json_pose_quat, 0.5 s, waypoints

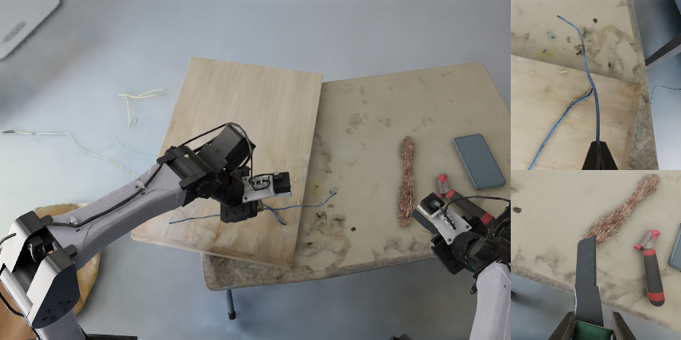R 257 -422 117, 51 2 -86, 57 -76 32, 31. L 290 -37 141, 3 -53 -85, -100 -9 2, 2. Camera -5 -47 904, 45 2 -89, 5 -100 0
{"right": {"position": [0.257, -0.422, 0.117], "rotation": [0.081, 0.902, 0.339, 0.253], "gripper": 0.031}, "left": {"position": [0.290, -0.037, 0.141], "rotation": [0.192, 0.712, -0.646, 0.196], "gripper": 0.002}}

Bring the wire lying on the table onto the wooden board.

{"right": {"rotation": [0.082, 0.902, 0.339, 0.254], "gripper": 0.000}, "left": {"position": [0.272, 0.039, 0.157], "rotation": [0.236, 0.591, -0.751, 0.176], "gripper": 0.000}}
